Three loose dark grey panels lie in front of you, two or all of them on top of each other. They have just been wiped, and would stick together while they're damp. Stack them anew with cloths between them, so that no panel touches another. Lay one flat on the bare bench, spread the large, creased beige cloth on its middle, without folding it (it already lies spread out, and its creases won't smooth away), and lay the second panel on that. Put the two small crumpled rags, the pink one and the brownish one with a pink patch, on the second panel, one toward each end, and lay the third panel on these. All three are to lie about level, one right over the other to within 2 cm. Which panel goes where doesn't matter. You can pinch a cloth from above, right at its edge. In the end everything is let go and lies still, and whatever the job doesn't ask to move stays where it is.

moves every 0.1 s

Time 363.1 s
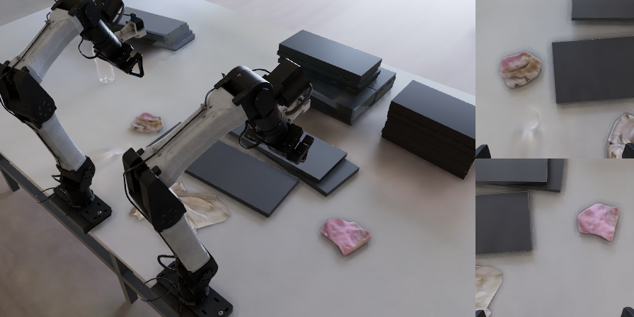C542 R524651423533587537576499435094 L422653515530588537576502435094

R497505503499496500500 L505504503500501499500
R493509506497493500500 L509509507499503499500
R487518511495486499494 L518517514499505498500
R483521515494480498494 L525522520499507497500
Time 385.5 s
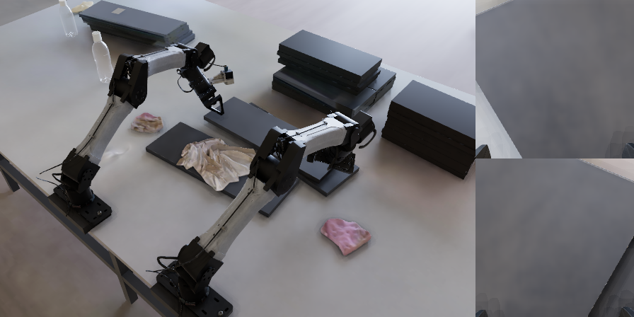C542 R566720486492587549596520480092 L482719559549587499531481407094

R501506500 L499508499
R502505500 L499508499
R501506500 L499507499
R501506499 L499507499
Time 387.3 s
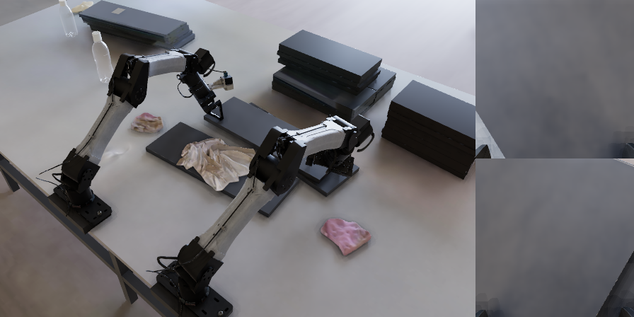C542 R565724485492587549596520479092 L481724557549587497532479407094

R487505503 L504502491
R484505505499498501500 L507502489
R482505506499497501500 L508502488500502502500
R482504505499497502500 L507502488499502502500
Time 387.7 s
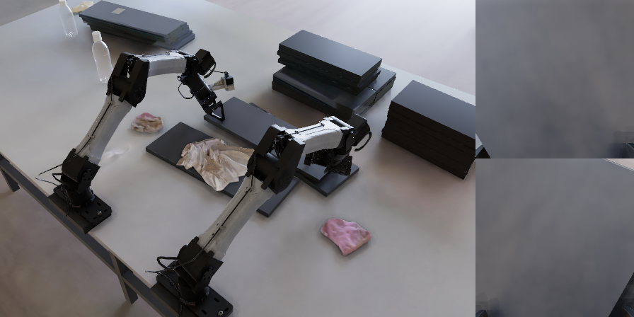C542 R565724487494587550596519480092 L483724556550586498531480407094

R482504504498497502500 L506502488499502502500
R482503504498497502500 L506501489499502502500
R483501503498498502500 L506499489
R486499501 L506496490500502502500
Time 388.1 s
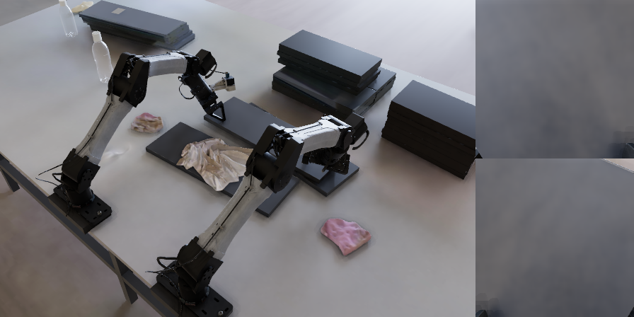C542 R563724488493586550596519481092 L483724556550587498531480407094

R487499501 L506497490
R487499500 L506497490
R487499501 L506497490
R487499501 L506497490
R487499500 L506497490
R487499501 L506497490
R487499500 L506497490
R487499500 L506497490
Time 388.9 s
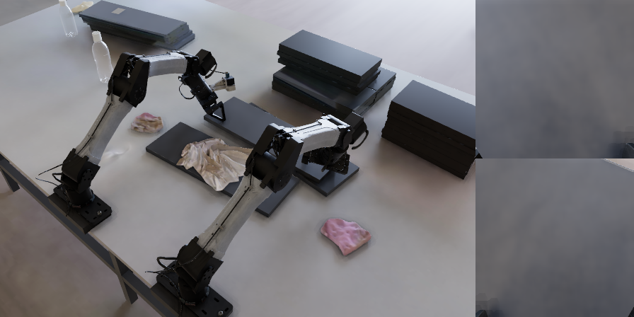C542 R563724488494587549596518480092 L483724556550587498531480407094

R488499501 L506497490
R489499501500497501500 L506497490
R490499501500497501500 L506497490
R490499501500497502500 L506497490
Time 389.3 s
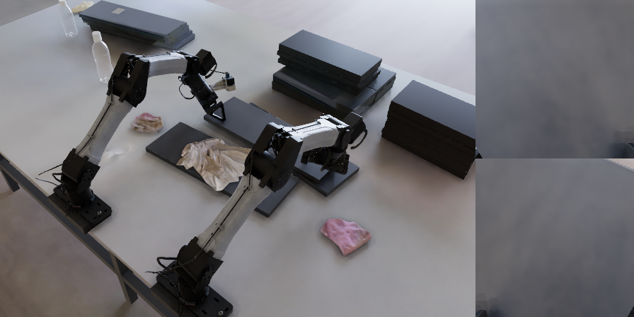C542 R563724488495587549596518479092 L483724556550587498531480407094

R490499502500497502500 L505497490
R490499502500497502500 L506497490
R493495503501498501500 L505494493500502500500
R496492505502498500500 L505492496500502498500
R496492505 L505492496
R496492505 L505492496
R496492505 L505492496
R496492505 L505492496
R496492505 L505492496
R496492505 L505492496
R496492505 L505492496
R497492505503498500500 L505492496
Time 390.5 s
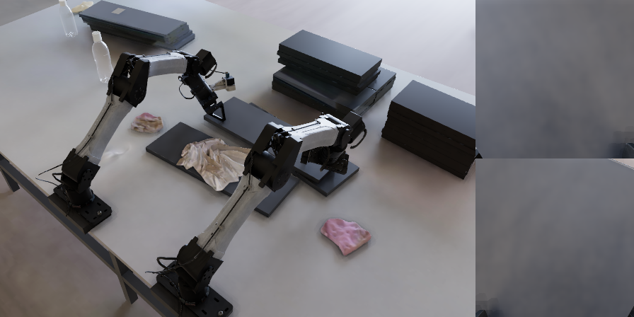C542 R562724488495588548596517479093 L483724556550587498531480407094

R497493505503498500500 L505492496
R498493506503498500500 L505493496
R498493506503499500500 L505493497
R498493506503499500500 L505493497
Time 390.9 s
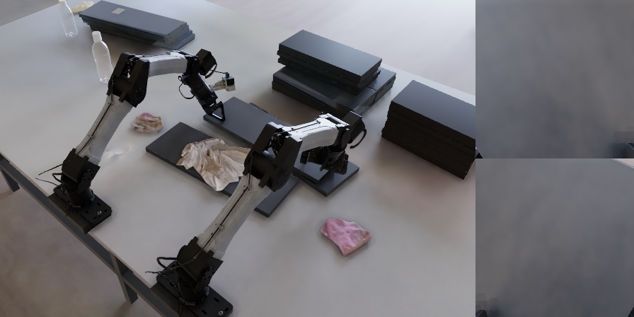C542 R562724487494588547596518479093 L483724555549587498531481407094

R499493506504499500500 L505493497
R498494506503499500500 L506493497
R498494506503499500500 L506493497
R497494505 L505496497
R496495504501499501500 L504497497500501498500
R496495503 L504498497
R496495504 L504498497
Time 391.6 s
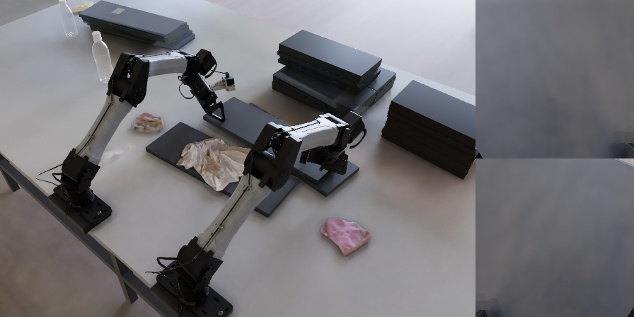C542 R561724487493588546596518479093 L483724555549587498531481407094

R497495505 L504497497
R498495506503499500500 L504497497
R498495506503499500500 L504498497
R498495506503499500500 L504497497
R498495506503499500500 L504497497
R498495506503499500500 L504498497
R498495505 L504498497
R498495506503499500500 L504498497
R485493514505495503500 L513495485497505496500
R472490522508491506500 L523493473494508493500
R467489525509490507500 L526492469493510491500
R464486529511489507500 L530488466493511490500
R460482533513487508500 L535484463493513488500
R462473535515487506500 L537475465495513486500
R464464538517486504500 L540465467497514483500
R463457536518486504500 L539457466498514483500
R463450534520486504500 L538450465498514482500
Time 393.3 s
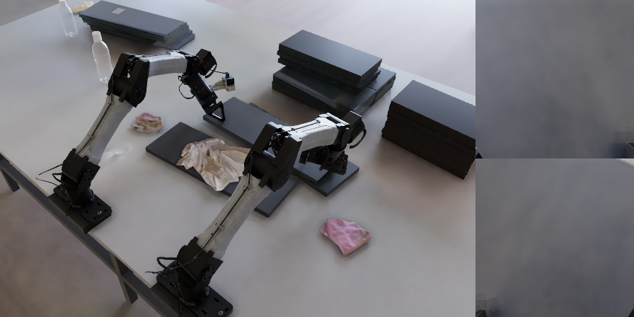C542 R561723487493588546596519479093 L483724555549587498531481407095

R463451535520486504500 L538450465498514482500
R463447533520486505500 L536446462498514482500
R465451535520486505500 L538450463497514482500
R463451532520486506500 L535450460496514483500
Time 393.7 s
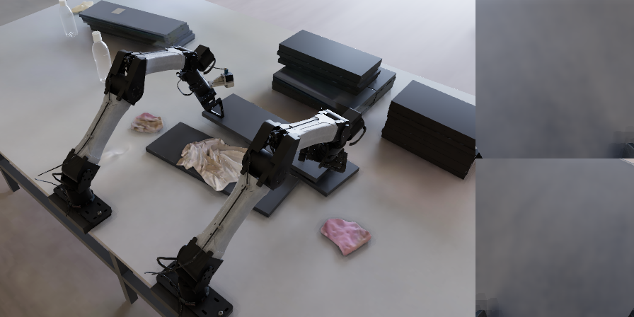C542 R560720485493589546596519479093 L482719555549587499531481407095

R463450532521485506500 L535451460496514483500
R463447531522485506500 L534449459496513483500
R464449533522485505500 L535452460496513483500
R465453535522485505500 L537457462496513483500
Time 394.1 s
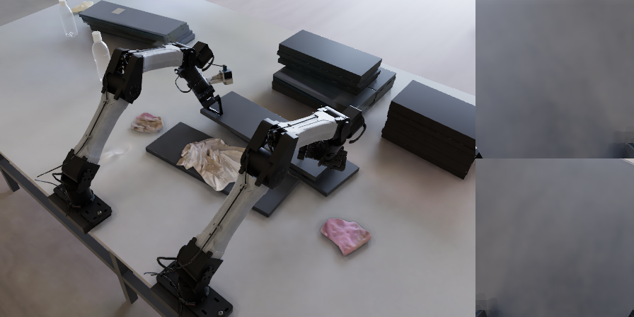C542 R559717484492589545596519479093 L481715553550587499531481407095

R467458536522486505500 L538462464496514483500
R467461537522485506500 L538466464495514483500
R467461537522485506500 L538466464495514483500
R468460538523486505500 L539466465495514483500
